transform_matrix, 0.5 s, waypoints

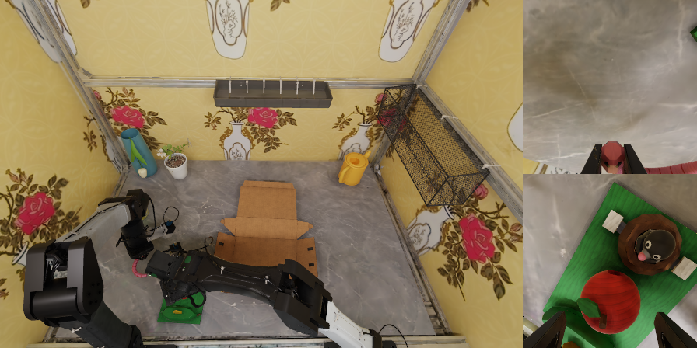R 173 198 60, 15 30 -94, 47 -86 -20, 73. L 276 357 60, -10 14 -98, -80 -60 0, 15. Camera -68 -16 845, 66 -2 -75, -2 -100 1
right matrix: 0.869 0.472 0.150 0.173 0.416 -0.860 0.297 0.198 0.269 -0.196 -0.943 0.060; gripper: 0.073
left matrix: 0.594 -0.798 -0.104 0.276 -0.786 -0.603 0.139 0.357 -0.173 0.000 -0.985 0.060; gripper: 0.015

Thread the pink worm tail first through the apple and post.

right matrix: 0.727 0.617 0.301 0.172 0.473 -0.768 0.432 0.194 0.498 -0.171 -0.850 0.089; gripper: 0.049
left matrix: 0.596 -0.796 -0.104 0.276 -0.784 -0.605 0.141 0.357 -0.176 -0.003 -0.984 0.059; gripper: 0.000
